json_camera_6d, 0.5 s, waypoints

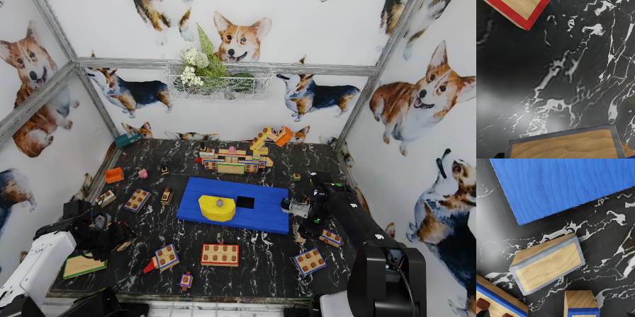R 246 239 753, -7 61 79, 45 -69 57, 83. L -381 284 718, 25 40 88, 74 -67 9, 64. Camera 803, 2 -65 -76
{"right": {"position": [0.246, 0.239, 0.753], "rotation": [-0.890, -0.396, 0.227, 0.451, -0.688, 0.569], "gripper": 0.083}, "left": {"position": [-0.381, 0.284, 0.718], "rotation": [-0.622, -0.632, 0.462, 0.741, -0.666, 0.087], "gripper": 0.064}}

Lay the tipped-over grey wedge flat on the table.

{"right": {"position": [0.241, 0.248, 0.766], "rotation": [-0.992, -0.110, 0.068, 0.128, -0.750, 0.649], "gripper": 0.084}, "left": {"position": [-0.353, 0.233, 0.752], "rotation": [0.138, -0.989, -0.053, 0.927, 0.148, -0.345], "gripper": 0.023}}
